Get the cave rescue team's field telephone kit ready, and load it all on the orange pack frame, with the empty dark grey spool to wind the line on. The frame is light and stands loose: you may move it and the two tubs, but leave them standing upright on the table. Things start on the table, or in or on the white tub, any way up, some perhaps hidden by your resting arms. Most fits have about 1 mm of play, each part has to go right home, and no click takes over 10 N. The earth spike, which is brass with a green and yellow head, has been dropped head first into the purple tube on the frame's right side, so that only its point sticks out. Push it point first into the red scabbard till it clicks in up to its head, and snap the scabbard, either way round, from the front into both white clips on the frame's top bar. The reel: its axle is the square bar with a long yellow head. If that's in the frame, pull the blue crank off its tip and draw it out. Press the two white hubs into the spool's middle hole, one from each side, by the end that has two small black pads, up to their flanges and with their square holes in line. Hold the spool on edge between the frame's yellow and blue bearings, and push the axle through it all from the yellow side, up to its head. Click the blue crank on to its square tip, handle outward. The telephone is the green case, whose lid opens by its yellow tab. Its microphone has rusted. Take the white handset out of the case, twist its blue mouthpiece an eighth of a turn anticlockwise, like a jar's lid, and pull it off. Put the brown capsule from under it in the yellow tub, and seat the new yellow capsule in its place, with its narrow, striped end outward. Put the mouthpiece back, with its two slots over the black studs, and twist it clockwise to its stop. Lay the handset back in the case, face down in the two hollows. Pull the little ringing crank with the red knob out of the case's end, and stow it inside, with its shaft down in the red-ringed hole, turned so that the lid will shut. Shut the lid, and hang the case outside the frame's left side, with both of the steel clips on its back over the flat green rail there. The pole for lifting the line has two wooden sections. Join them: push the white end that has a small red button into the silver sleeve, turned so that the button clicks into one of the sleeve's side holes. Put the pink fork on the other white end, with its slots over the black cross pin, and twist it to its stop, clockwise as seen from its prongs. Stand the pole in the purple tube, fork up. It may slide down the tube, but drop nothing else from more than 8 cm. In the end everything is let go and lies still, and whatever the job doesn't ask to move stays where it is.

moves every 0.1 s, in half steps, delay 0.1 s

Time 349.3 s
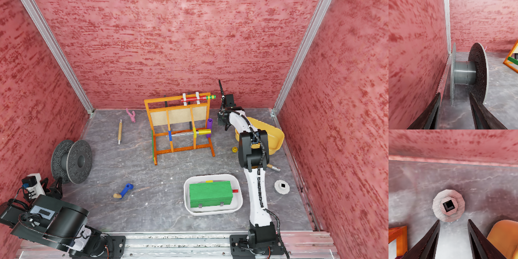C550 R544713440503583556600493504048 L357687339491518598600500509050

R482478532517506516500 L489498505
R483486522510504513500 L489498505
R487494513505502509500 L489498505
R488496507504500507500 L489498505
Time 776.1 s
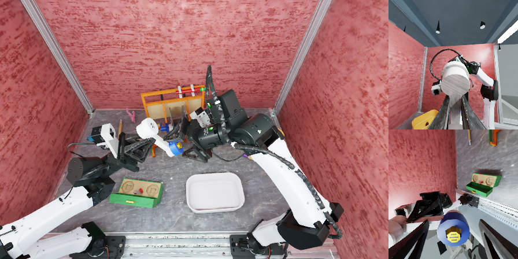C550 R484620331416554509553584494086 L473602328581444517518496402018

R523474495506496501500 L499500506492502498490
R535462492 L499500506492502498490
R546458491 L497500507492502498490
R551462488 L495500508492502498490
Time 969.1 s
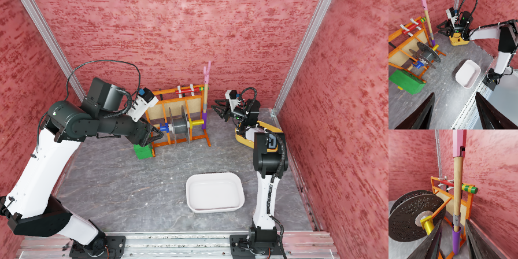C550 R522663425412495548548499588039 L469622348561569539567482428070

R490368495496510498500
R487392501493510497500
R483410503493510497500
R479424504493508497466
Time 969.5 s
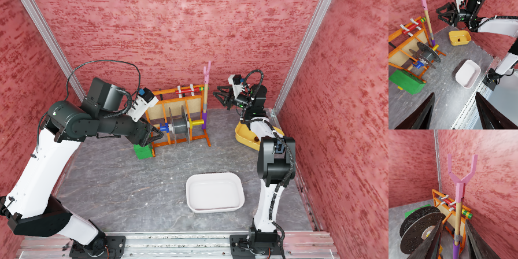C550 R522642423414495551551498586039 L469622348561569539567482428070

R474428504493508497466
R473422502493508497484
R474416500496508498500
R475412497498508497500
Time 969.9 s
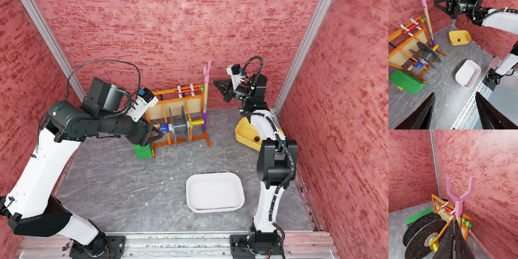C550 R520632425415498553553502585002 L469622348561569539567482428070

R474414495500506496500
R481440495501506497500
R486468497
R491496501
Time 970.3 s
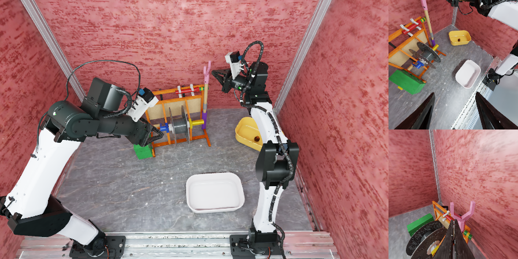C550 R517620424416498555555501584002 L469622348561569539567482428070

R491496501
R490492499
R490490499
R489490497
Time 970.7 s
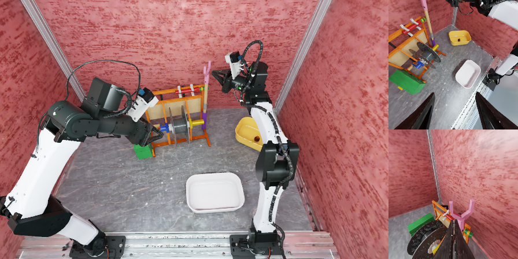C550 R517621424417500556556503583002 L469622348561569539567482428070

R489488497
R489488497
R489488497
R489488497
R489488497
R489488497
R493488497
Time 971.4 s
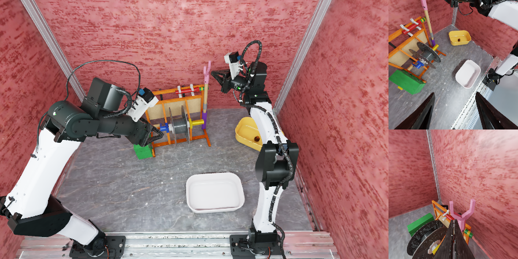C550 R517622425417500556556503583002 L469622348561569539567482428070

R499488498
R501486497
R501486497
R490486504
R481488507507500500500
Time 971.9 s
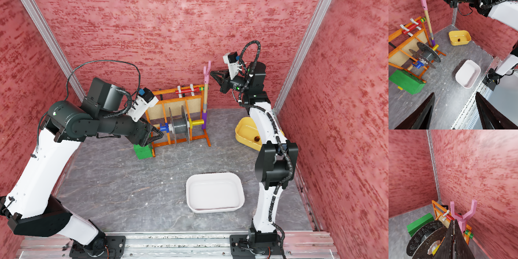C550 R516622425417500556556502583002 L469622348561569539567482428070

R476486510509500499500
R474494516507500500500
R479500520507502500500
R483512527
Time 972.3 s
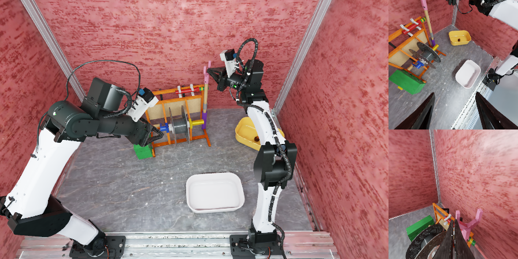C550 R512617424417498556556499583002 L469622348561569539567482428070

R485522533
R486524534503504501500
R487524532
R487522529
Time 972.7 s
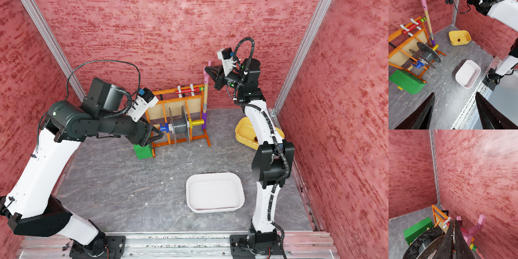C550 R510617425417497556556498583002 L469622348561569539567482428070

R487518529504502502500
R487516529506502501500
R490516525
R495514522
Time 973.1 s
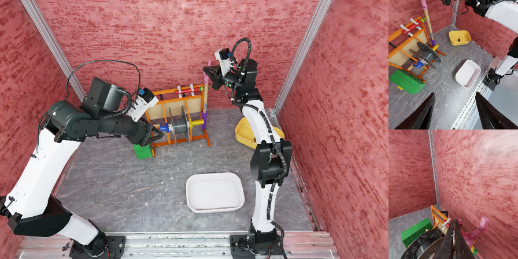C550 R508618427418497557557498582002 L469622348561569539567482428070

R498512520
R498512520
R498514520
R498516520
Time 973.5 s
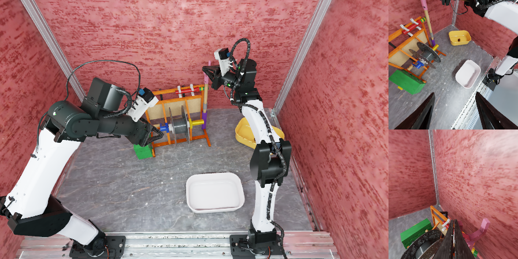C550 R508618427418496557557497582002 L469622348561569539567482428070

R498516520
R498518520
R498516520
R498518520
R498516520
R498518520
R498518520
R502518515503496501500
R506520510502492499500
R511522507502488499500
R513522502501486497500
R519526507499488498500
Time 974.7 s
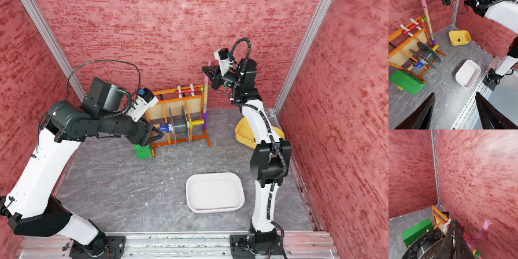C550 R507617426416496554554496584002 L469622348561569539567482428070

R520532514499490498500
R517532516497492499500
R513534520
R511536526497498499500
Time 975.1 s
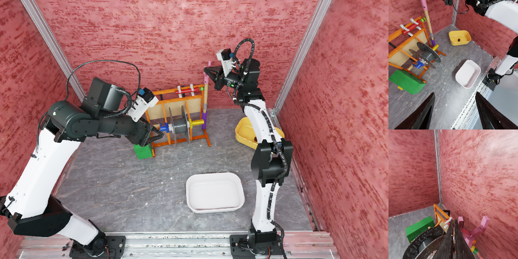C550 R509618425414497551551496586002 L469622348561569539567482428070

R512534528
R511528526
R511522522
R511520519
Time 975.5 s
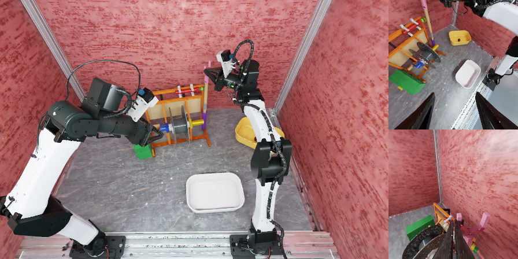C550 R509620426414498551551498586002 L469622348561569539567482428070

R511518519
R511518519
R511518519
R511518519
R511518519
R509518515
R504514510
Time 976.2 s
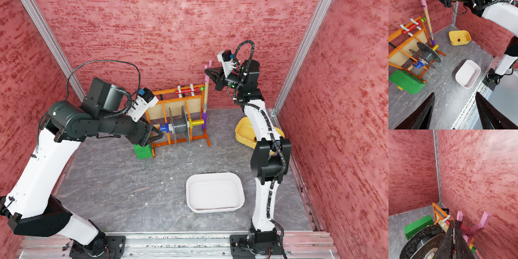C550 R510622428414498551551497586002 L469622348561569539567482428070

R498504501
R496496498
R496496498
R496498498
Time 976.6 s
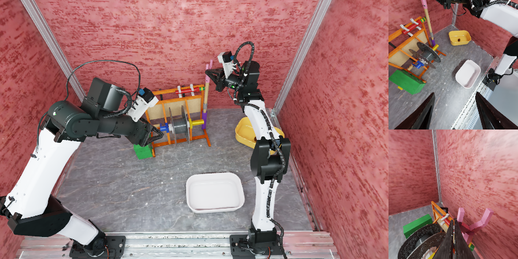C550 R511623429414498551551497586002 L469622348561569539567482428070

R496498498
R496498498
R496498498
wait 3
R502500496
R507500493498496501500
R511502491497494499500
R515502491497494499500
R516502492
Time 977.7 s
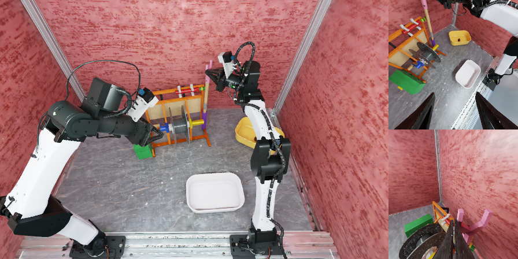C550 R511623428413497549549497587002 L469622348561569539567482428070

R515502493
R510502494
R507502496
R505502497
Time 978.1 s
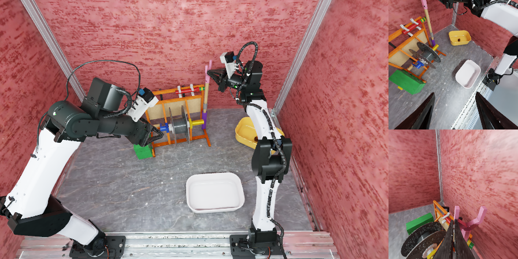C550 R513623427412498548548496588002 L469622348561569539567482428070

R505502497
R506502499
R506502499
R506502499
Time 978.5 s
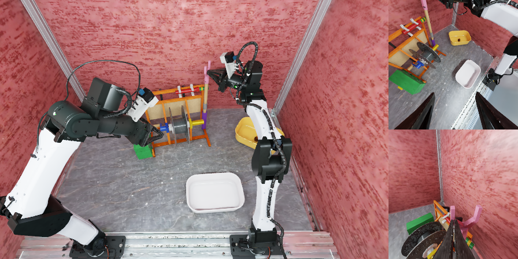C550 R513623427412498548548496588002 L469622348561569539567482428070

R506502499
R506502499
R505502497
R505502497
R502502496
R501502497
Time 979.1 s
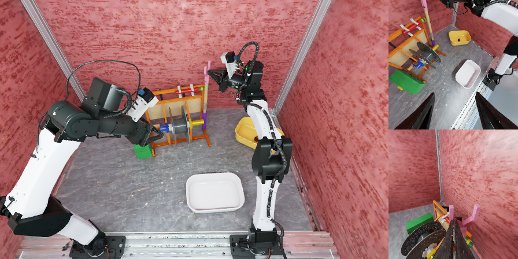C550 R513623427412498548548496588002 L469622348561569539567482428070

R500502496
R500502496
R500502496
R500502496
R500502496
R500500496
R500496496
R500492496
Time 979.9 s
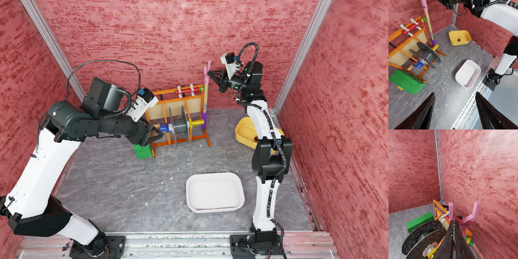C550 R513624428412498548548498588002 L469622348561569539567482428070

R501492494
R494486494503500501500
R489480493
R482478494506500501500
R479476496506502501500
R481474500506506501500
R478474502506508501500
R476474503506508501500
R479474504506508501500
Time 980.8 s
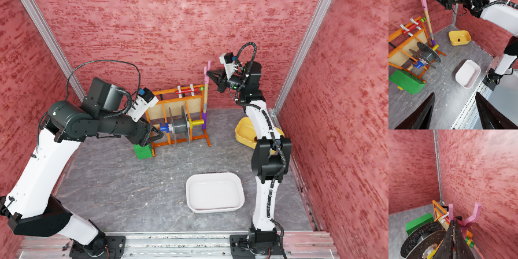C550 R512624428413498550550498587002 L469622348561569539567482428070

R482474504506510501500
R483474506506510501500
R485474502506508501500
R488474500506506501500
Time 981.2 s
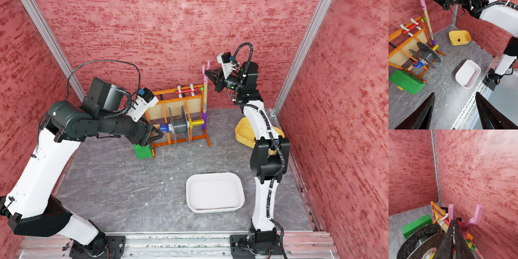C550 R510624429415498552552498585002 L469622348561569539567482428070

R490474499506504501500
R492474498506504501500
R491474496506502501500
R491474496506502501500
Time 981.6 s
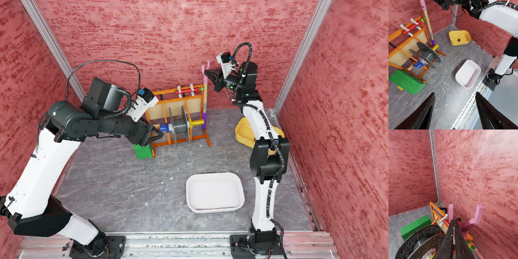C550 R510624430416498554554499584002 L469622348561569539567482428070

R490474495506502501500
R490476495507502500500
R490476495507502500500
R490476495506502501500
R490476495507502500500
R490474495507502500500
R490476495506500501500
R485476495506502501500
R483476496506504501500
R481476500506506501500
R481476500506506501500
R482474502506506501500
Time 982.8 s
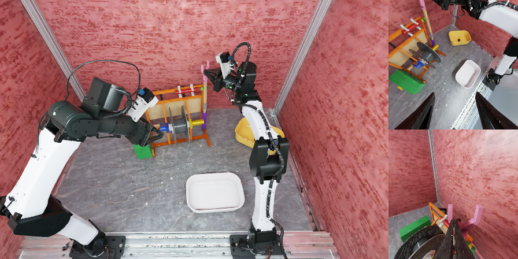C550 R509624430416498555555499584002 L469622348561569539567482428070

R484474500506508501500
R487474501506506501500
R487476498506504501500
R491476496506504501500
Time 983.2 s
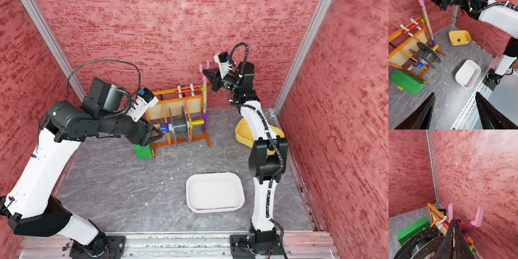C550 R508624431418497557557499582002 L469622348561569539567482428070

R491476496506504501500
R491476496506502501500
R490476495506502501500
R490476495506502501500
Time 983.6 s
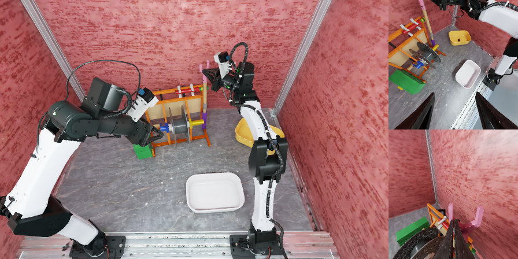C550 R508624431418497557558499582002 L469622348561569539567482428070

R490476495506502501500
R490476495506502501500
R490476495507500500500
R489476493506500501500
R491476494
R492476495
R492476495507502500500
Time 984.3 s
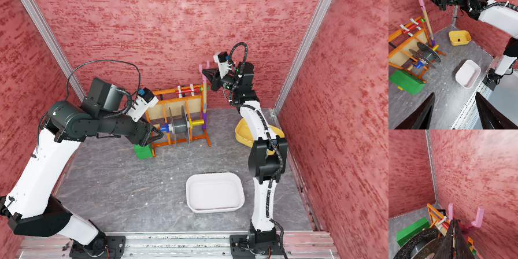C550 R508624431418497557558499582002 L469622348561569539567482428070

R494476494507502500500
R492476495507502500500
R491476496506502501500
R489476497506502501500
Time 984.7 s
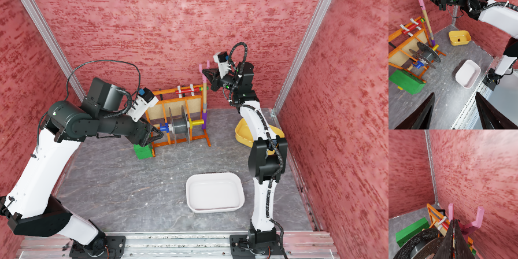C550 R508624431419497558558499581002 L469622348561569539567482428070

R491476496506502501500
R495476496506502499500
R501478494506500499500
R504478491506496499500
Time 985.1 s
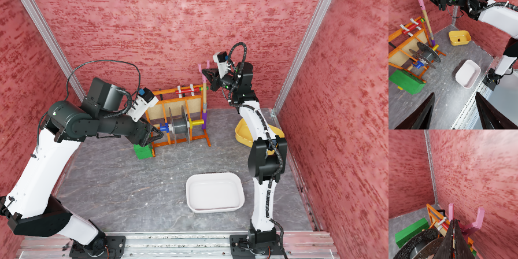C550 R507624431419497558558499581002 L469622348561569539567482428070

R507478489506494499500
R507478484506490499500
R510478482506490499500
R516478483506490499500
R517478482506488499500
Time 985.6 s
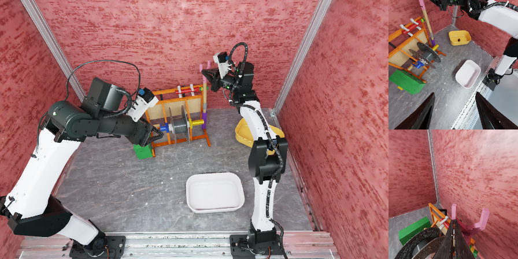C550 R508624430417498555555499583002 L469622348561569539567482428070

R521480478505486497500
R524480474505482497500
R526482470505480497500
R527482467505480497500
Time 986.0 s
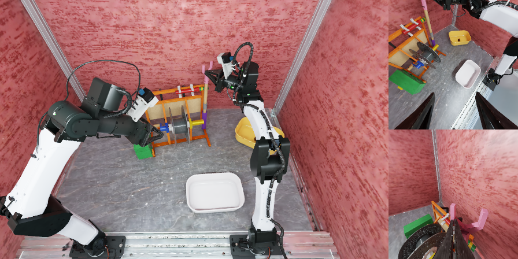C550 R511624428414498550550499586002 L469622348561569539567482428070

R522482468505480497500
R514480473505484497500
R512480474506486499500
R511482477506488499500
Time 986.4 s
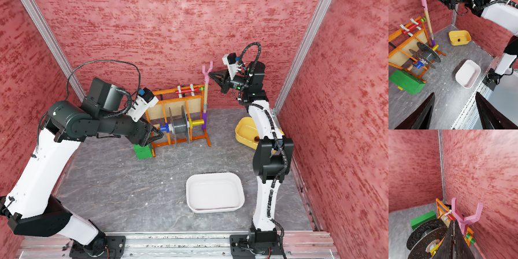C550 R515624426410499544544498590002 L469622348561569539567482428070

R514482477506488499500
R518482480505488497500
R518484480505488497500
R513482483505492497500
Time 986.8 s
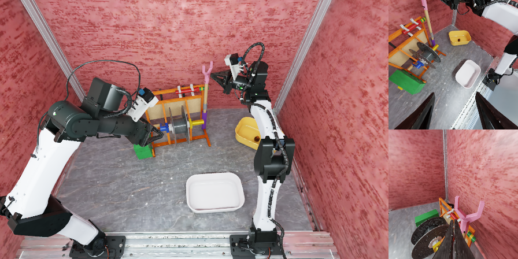C550 R516624424408499539539497592002 L469622348561569539567482428070

R508486486503494498500
R503488489
R502486492
R503486493
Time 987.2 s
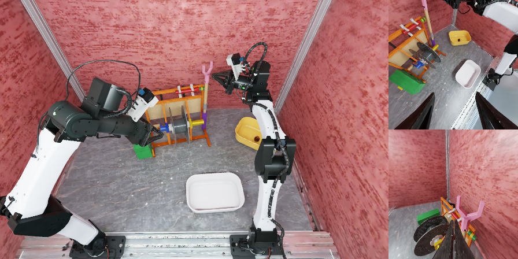C550 R517624423407499537537497593002 L469622348561569539567482428070

R503486493
R503486493
R503486493
R503486493
R503486493
R504488495
R504490495
R503494498
